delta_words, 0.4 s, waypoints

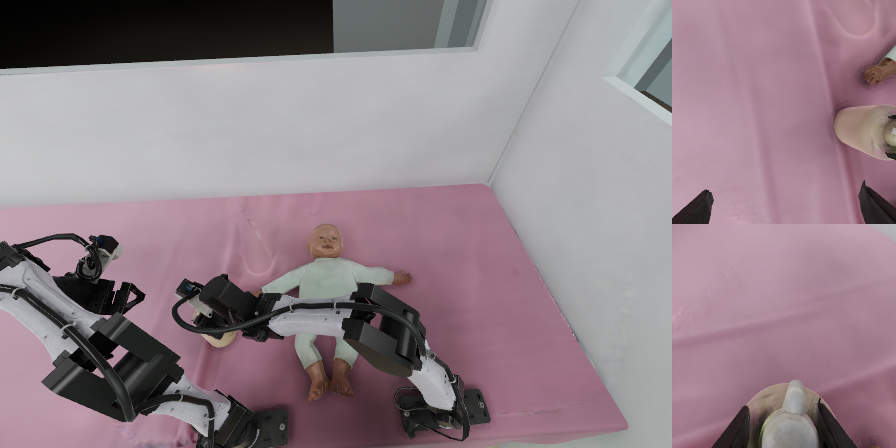R -339 675 295, -81 51 27, 31 0 95, 41. L -483 579 295, 10 89 44, 98 -2 -18, 92. Camera 828, -1 76 64, 100 2 0

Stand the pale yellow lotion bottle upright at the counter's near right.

R away 1 tipaway 0 close 41
